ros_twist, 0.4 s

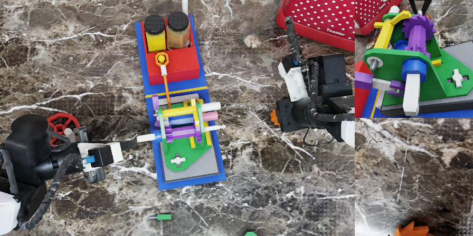R 329 -228 33, 37 23 -90, 26 -96 -13, 17. L 232 99 109, 33 -89 -30, -89 -20 -40, 0. Camera 1 -2 853, 36 1 -93, 0 -100 -1

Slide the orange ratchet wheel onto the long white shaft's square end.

right_twist: {linear: {x: -0.047, y: 0.066, z: 0.025}, angular: {x: 1.11, y: 0.38, z: -0.54}}
right_gripper: {position: 0.000}
left_twist: {linear: {x: -0.001, y: -0.008, z: 0.002}, angular: {x: -0.02, y: -0.02, z: -0.01}}
left_gripper: {position: 0.000}
